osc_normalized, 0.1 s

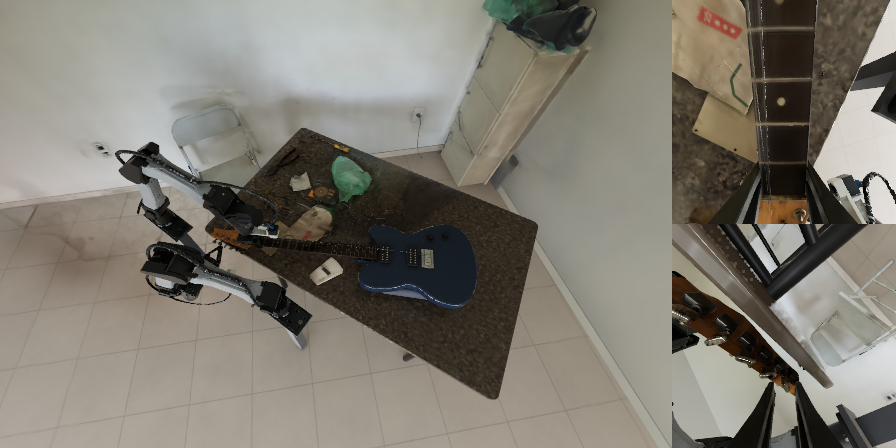R 30 30 17, 96 28 -7, -22 56 -80, 22. L 138 -103 62, 15 -29 -95, -89 -45 0, 40. Camera -112 -614 988, 43 30 -85, 58 -82 1

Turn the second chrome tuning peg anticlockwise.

[0.000, 0.000, 0.000, 0.306, 0.092, -0.026, 0.51, 0.000, 0.000, 0.000, 0.000, 0.000, 0.000, 0.35]
